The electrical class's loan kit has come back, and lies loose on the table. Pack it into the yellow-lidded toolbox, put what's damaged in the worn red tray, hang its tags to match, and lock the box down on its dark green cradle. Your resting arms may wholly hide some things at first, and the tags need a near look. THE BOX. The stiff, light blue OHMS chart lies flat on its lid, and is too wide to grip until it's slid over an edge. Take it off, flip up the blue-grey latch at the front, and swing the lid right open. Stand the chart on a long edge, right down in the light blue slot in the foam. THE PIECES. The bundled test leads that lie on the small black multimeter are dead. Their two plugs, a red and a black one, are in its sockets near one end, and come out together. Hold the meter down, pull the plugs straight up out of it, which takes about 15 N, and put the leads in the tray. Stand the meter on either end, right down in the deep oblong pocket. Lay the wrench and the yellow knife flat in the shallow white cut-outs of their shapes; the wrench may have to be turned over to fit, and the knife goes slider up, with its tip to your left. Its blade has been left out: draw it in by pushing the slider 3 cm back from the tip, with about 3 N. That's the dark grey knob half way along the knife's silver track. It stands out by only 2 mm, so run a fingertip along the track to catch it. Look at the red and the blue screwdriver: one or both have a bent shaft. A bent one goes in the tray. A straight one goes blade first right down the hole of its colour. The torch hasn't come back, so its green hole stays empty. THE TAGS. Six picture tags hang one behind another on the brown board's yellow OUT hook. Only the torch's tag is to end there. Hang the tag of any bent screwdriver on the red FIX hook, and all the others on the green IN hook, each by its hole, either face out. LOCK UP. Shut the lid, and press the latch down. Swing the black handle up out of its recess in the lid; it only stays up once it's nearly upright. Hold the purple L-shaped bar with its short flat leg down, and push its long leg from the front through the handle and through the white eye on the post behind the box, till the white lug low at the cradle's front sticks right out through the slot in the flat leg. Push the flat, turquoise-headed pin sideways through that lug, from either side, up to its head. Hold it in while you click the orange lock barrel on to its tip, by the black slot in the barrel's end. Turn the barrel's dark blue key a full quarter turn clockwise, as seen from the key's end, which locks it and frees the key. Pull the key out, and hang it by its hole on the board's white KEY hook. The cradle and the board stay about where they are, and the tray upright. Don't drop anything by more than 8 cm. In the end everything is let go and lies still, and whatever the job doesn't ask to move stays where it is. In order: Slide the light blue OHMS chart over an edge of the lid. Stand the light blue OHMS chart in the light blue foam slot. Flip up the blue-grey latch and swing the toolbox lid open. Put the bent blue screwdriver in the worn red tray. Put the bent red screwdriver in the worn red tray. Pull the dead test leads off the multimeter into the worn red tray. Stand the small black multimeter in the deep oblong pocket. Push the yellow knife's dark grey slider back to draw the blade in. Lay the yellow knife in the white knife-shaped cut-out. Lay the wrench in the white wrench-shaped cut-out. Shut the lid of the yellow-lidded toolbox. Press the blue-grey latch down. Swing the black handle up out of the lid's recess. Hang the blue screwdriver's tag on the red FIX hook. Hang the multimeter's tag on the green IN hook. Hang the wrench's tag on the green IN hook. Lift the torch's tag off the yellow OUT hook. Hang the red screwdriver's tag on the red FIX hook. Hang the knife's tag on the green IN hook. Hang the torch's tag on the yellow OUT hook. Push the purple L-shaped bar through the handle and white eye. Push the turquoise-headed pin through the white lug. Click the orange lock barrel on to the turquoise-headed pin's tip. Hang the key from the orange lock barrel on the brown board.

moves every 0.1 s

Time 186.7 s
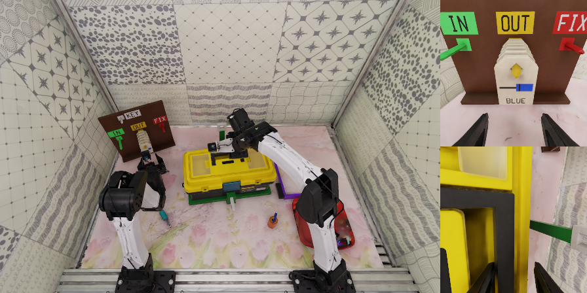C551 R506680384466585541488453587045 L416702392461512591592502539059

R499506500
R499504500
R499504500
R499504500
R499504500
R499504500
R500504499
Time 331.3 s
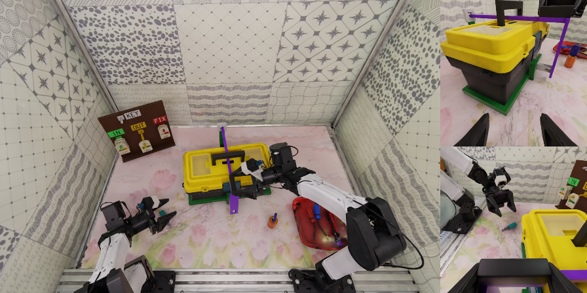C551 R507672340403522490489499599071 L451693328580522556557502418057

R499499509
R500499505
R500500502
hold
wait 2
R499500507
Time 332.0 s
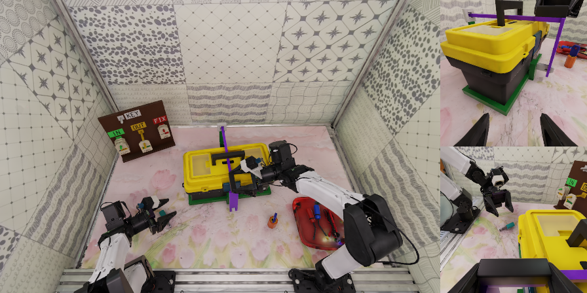C551 R507672342403522490489498599071 L451693328580522556557502418057

R498500514
R498499518
R498499516
R499499512
R499500506
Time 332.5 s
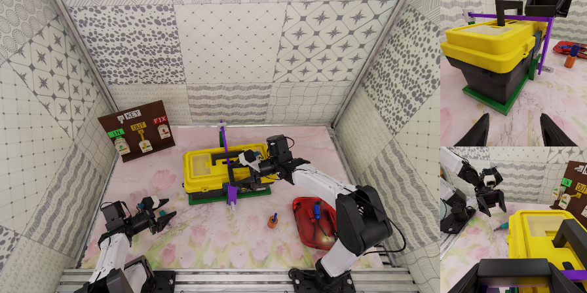C551 R506671349403522490490498599071 L451693328580522556557502418057

R500500505
R500500505
R499500507
R499500508
R499500507
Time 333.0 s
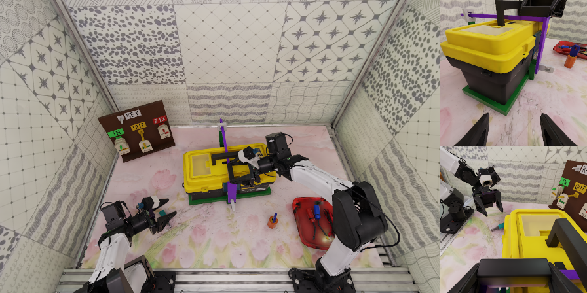C551 R506672351403522490489499599071 L451693328580522556557502418057

R500499504
R500499503
R500500502
R500500502
R500500502
R500500502
R500500502
R500500502
R500500502
R500500502
R500500502
hold
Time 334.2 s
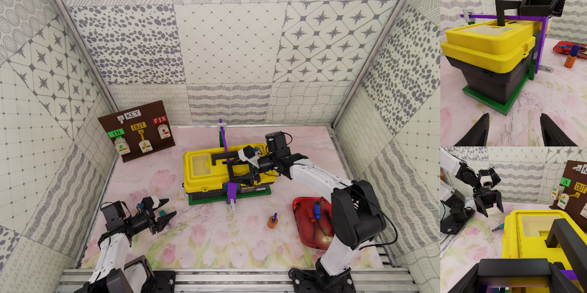C551 R506671352403522489489499599071 L451693328580522556557502418057

hold
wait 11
R500500502501500499514 L499502501496496500486
R500500502501500499512 L497504502492492501486
R511495503501500499511 L495508502486488501492
R524496499497500498500 L494512502482484502500
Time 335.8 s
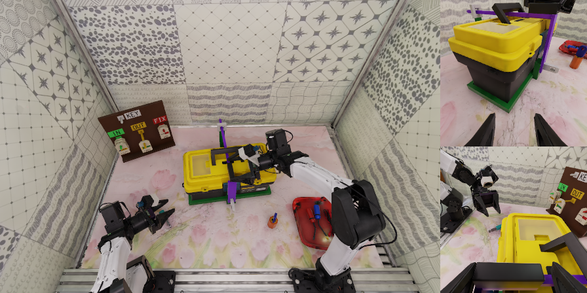C551 R506669353403522489488494599083 L450692329575526561563500422044

R532495497496501494500 L494516502478482501500
R535493494496502490500 L493519501475481500500
R528494488498502484484 L491521501474479500500
R524500482498503478483 L490521502473479500500
R518508469494502473491 L489518502474478502500
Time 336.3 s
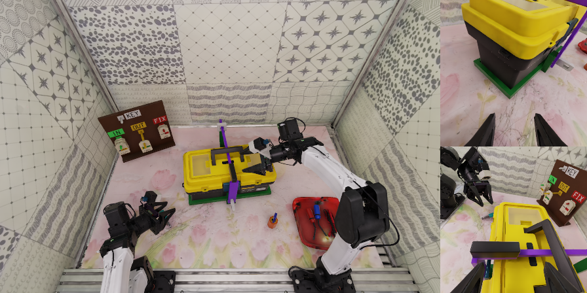C551 R517664358406535498492485599067 L449696329562543565577484438044

R514515458490501470500 L487515504475478502500
R513516456489501469500 L485511505477477504500
R514515456490502469500 L484511505478476504500
R517516457490503468500 L485511504478476504500
R518516457490503468500 L484512504478476504500
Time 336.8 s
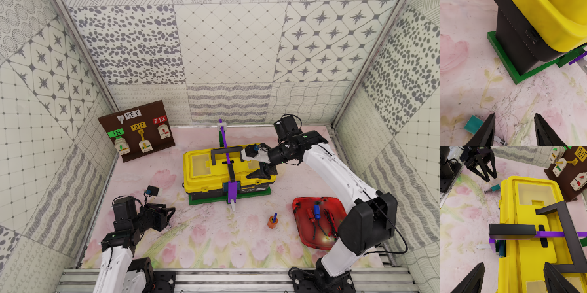C551 R520666352423564503491484598067 L448700330546563562588473461044

R519518457490504468500 L483511504479476504500
R521521457490504468500 L483510504479476505500
R523524457491505468500 L483509503480476505500
R524524458491506467500 L484508503480477505500
R525525459492507467500 L484508502481477505500
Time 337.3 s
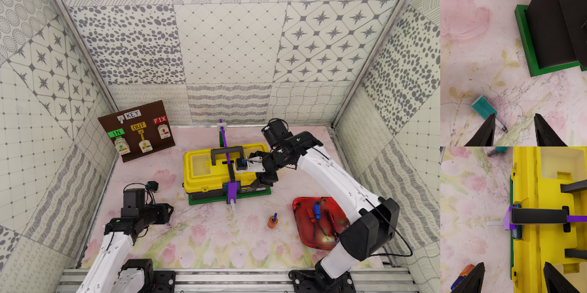C551 R523670345449585507487484598067 L445704331530581551595470491044

R526525460493508467500 L485508502481477506500
R528528462494508467500 L485508501482477506500
R529530462494508467500 L485508501481477506500
R531534462494509467500 L485506500482477506500
R533539461494509465500 L486506500482478506500
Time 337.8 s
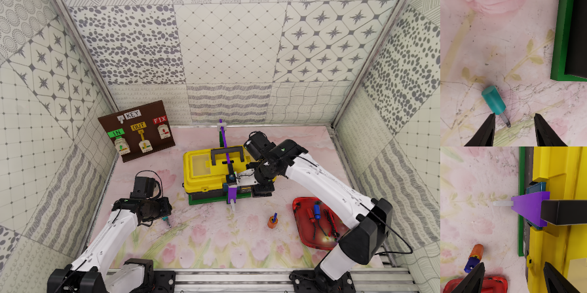C551 R525677339478597514487483598067 L442707332516593533595476520044

R534543461494509464500 L487507499481479506500
R534545462495509464500 L487508497480479506500
R535547464495509463500 L488507496480479506500
R536545466496508464500 L488507495481480506500
R533533471496507471500 L490504494486485506500
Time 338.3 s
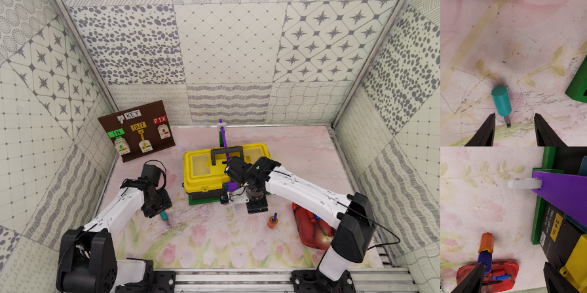C551 R528691332510598517487484598067 L440710334508599513588487546044

R533527472496507473500 L491504493488488506500
R532522473496507475500 L492502492490490505500
R532523471495506474500 L492502494491491505500
R533522470494505475500 L493502494492493505500
R533518471495504477500 L493501494494495505500
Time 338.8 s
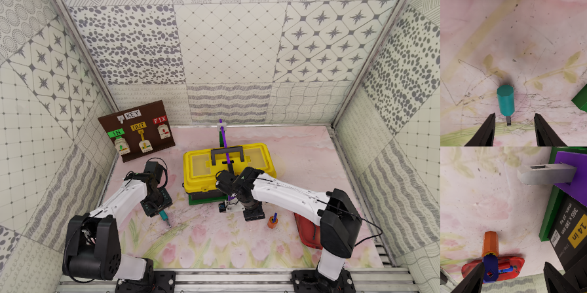C551 R530698329526595519489483598067 L439711334505600504583493555044

R532513473495504479500 L494500495495497504500
R531511473495503479500 L494500495496497504500
R531511474494503479500 L494500496497498504500
R532512473494503479500 L495500495497499504500
R532510474494503480500 L495500496498499503500
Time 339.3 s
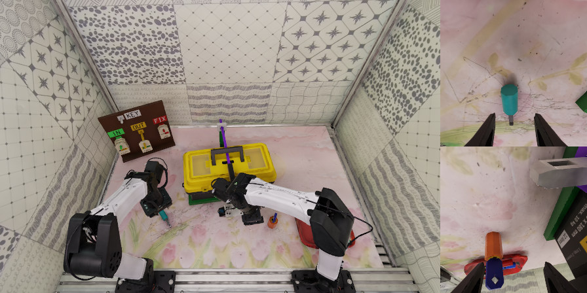C551 R531702328534592520489482598067 L438711333503600502582496557044

R532506475493503482500 L496500498
R530503477493502483500 L498500499
R530501477493502484500
R530501477493501484500
R529501477493501485500
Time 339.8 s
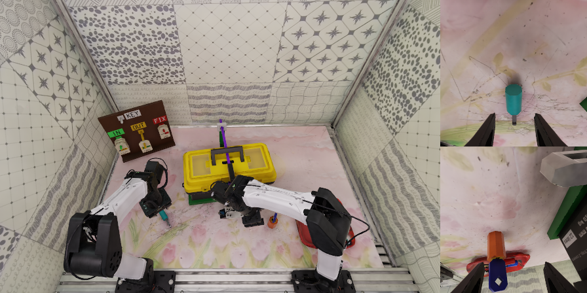C551 R533704326538590520490483598067 L438711332502600501582498557044

R527500479493501486500
R522498484494501489500
R516496489496501492500
R512496493497500494500
R508497495497500496500
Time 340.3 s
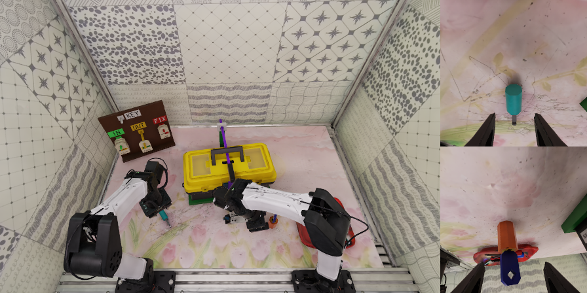C551 R538704322546587515490488599067 L438711332502600501582498557044

R505498497498499497500
R502499499
hold
hold
hold
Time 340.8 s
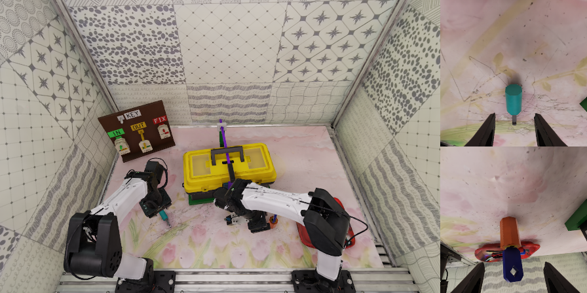C551 R539703321549586514489490599067 L438711332502600501582498557044

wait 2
L501509499
L501516498500499500500
L501518497
L501521495
L501518496499498500500
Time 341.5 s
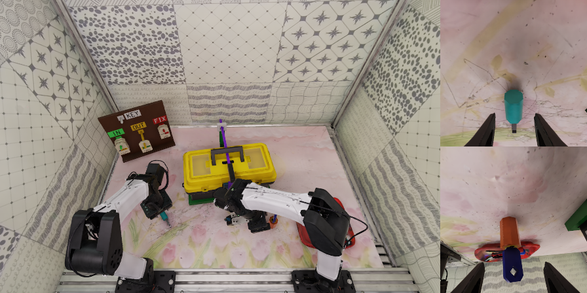C551 R539703321549586514489490599067 L438715332502600501581498558044

L502517497
L502515496
L501515496
L501515496
L500515496
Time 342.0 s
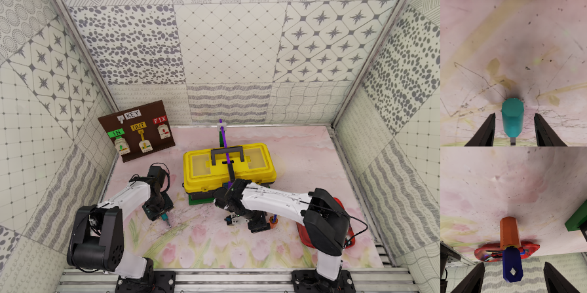C551 R539703321549586514489490599067 L438719332502600501581498559044

L500514496
L500511496
L500508496
L500506496
L500506494
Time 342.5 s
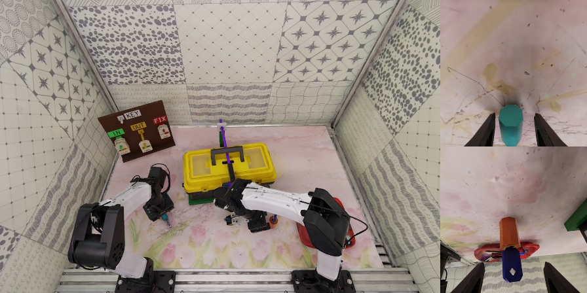C551 R539703322548586514489490599067 L438721333502600502581498559044

L500506494
L500505494
L500503497
hold
hold
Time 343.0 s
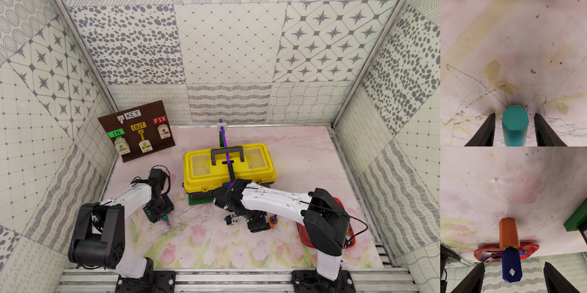C551 R539703322548586514489490599067 L438722331502600500581498559044

hold
L500500499500500500460
L500500499500500500460
L500500500500500500477
L500500500500500500479
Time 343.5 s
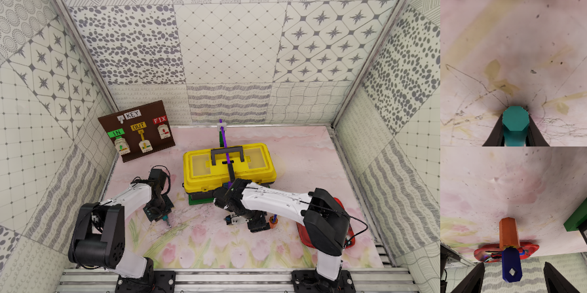C551 R539703322548586514489490599067 L438722331502600500580498559021

L500500500500500500479
L500500500500500500479
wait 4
L497494501
L493488501
L493488501500478500490
L495488502501457499490
L497489505502439499490
L498489506502429499490
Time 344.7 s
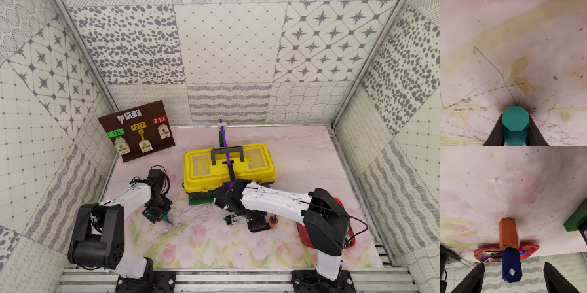C551 R539703322548586514489490599067 L437722331502600499554500584021

L498490505502423499490
L498490505502421499490
L496493505502441499490
L495496506502463500490
L495496506502481500490
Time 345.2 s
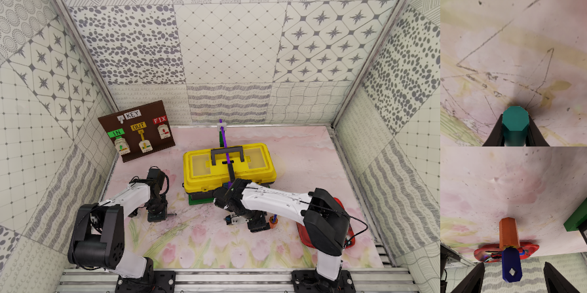C551 R539703322548586514489490599067 L437722332501600500486500599021

L494499506502490500490
L494501506502494500490
L494502505501497500490
L496501503
L497501501
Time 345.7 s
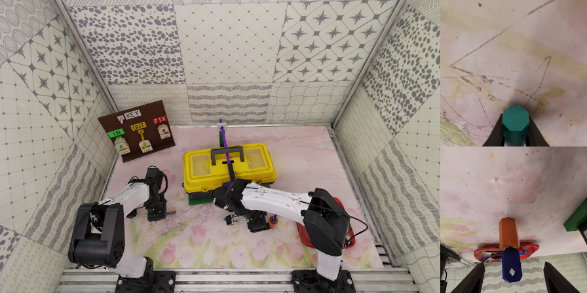C551 R539703322548586514489490599067 L436722333501600502480498598021

L497499501
L497499500
L497499500
L498499500
hold
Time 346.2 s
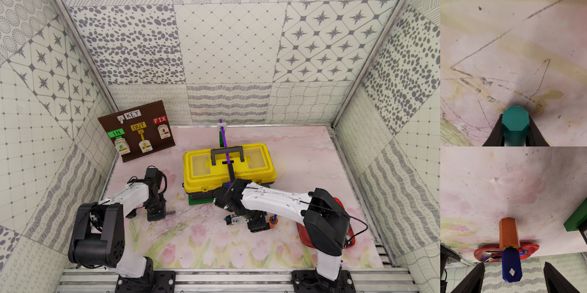C551 R539703322548586514489490599067 L435722333501600502479498598021

hold
hold
L500499500500500500523
L500499500500500500523
L500499500500500500520
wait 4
L500489501
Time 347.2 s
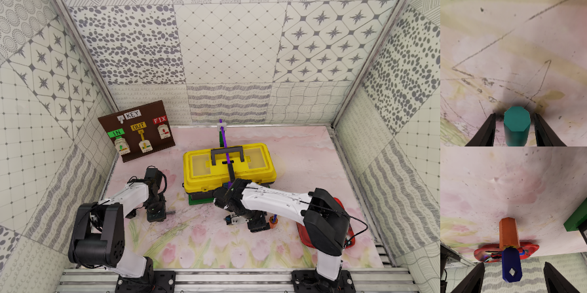C551 R539703322548586514489490599067 L435722333501600502479499598043

L500480501
L500472500
L500468498
L500477495500523501500
L500488493499546501500
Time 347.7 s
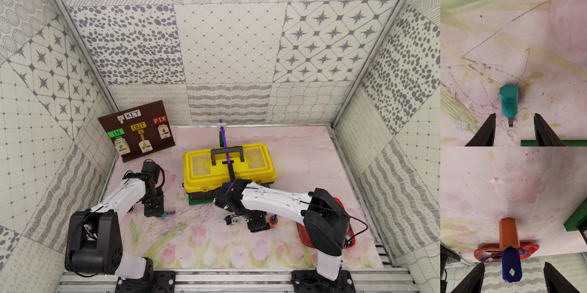C551 R539703322548586514489490599067 L435713335502600504488497599043

L500497493498564502500
L500499496499574502500
L501498498500579502500
L501498500501582502500
L500498501501583501500
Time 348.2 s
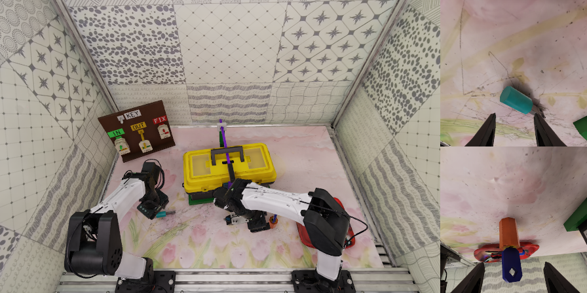C551 R539703322548586514489490599067 L435713332501600499568499573043

L500498502502583501500
L500498502502584501500
L501498503502584501500
L501496500505566501500
L500494498508547500500
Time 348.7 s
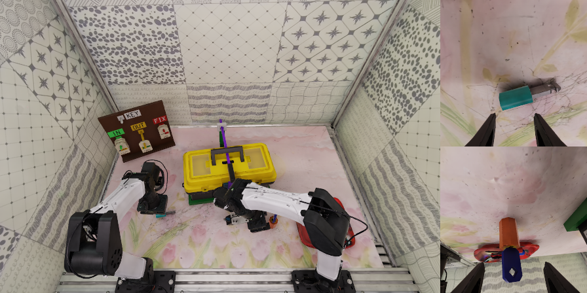C551 R539703322548586514489490599067 L434712331501600499600499490043

L500491494511535498500
L500491490513529496500
L501492490514527495500
L503492491515527495500
L504492493515527494500
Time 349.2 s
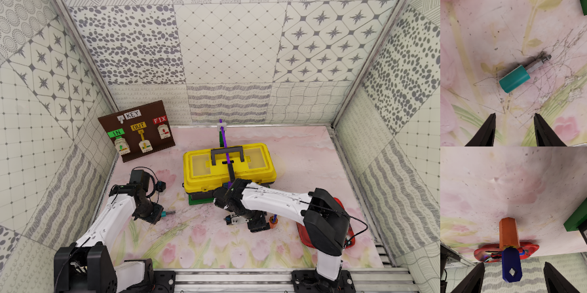C551 R539703322548586514489490599067 L432708325505599511591501458043

L505492493515527494500
L506492493515527494500
L507493491515528494500
L508492490515528493500
L508492489515528493500
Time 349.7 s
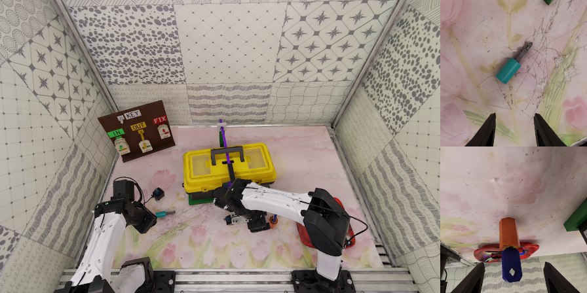C551 R539703322548586514489490599067 L430704320514596525577505436043

L510493491515529493500
L511495493515530493500
L512498499515530493500
L512500504515530493500
L512503512516530493500
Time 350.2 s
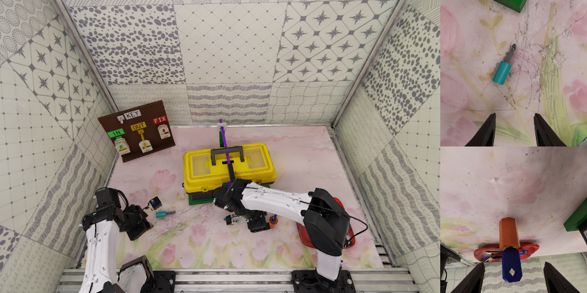C551 R539703322548586514489490599067 L429703318527591532555513418043

L511506518517530492500
L510508523517527493500
L508506525517523494500
L508504524516518495500
L506501522515514496500
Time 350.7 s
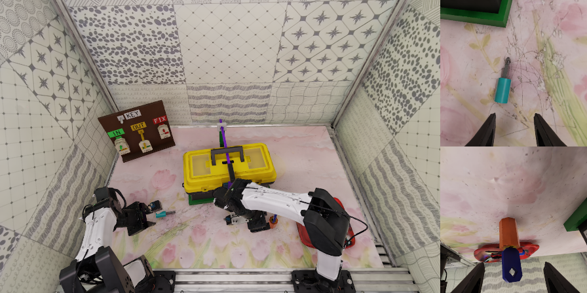C551 R539703322548586514489490599067 L430707324542585530533517407043

L505500520514512496500
L504499519512510496500
L504499518512509496500
L503497518511508497500
L503496518511507497500
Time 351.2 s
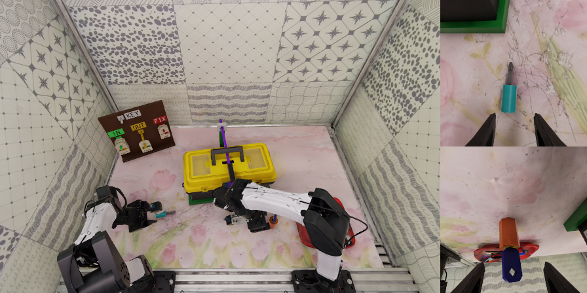C551 R539703322548586514489490599067 L431710327548582530523522405043

L502495516510505497500
L503494513509504497500
L503494510508503497500
L503493509507502497500
L503494509506501497500
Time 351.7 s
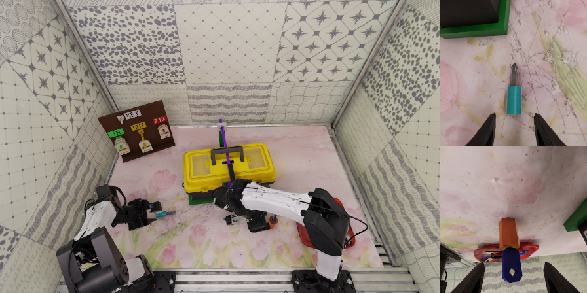C551 R539703322548586514489490599067 L431710329549581532520525405043

L503494509505501497500
L503495507504501498500
L502497505503500499500
L502498502
hold
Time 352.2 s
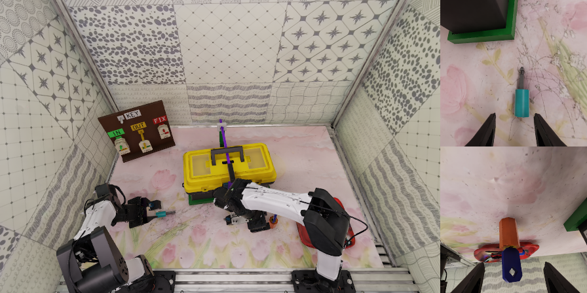C551 R539703322548586514489490599067 L431709331551579535520529406043

hold
hold
L501501498
L501501498
L501502498
L501502498
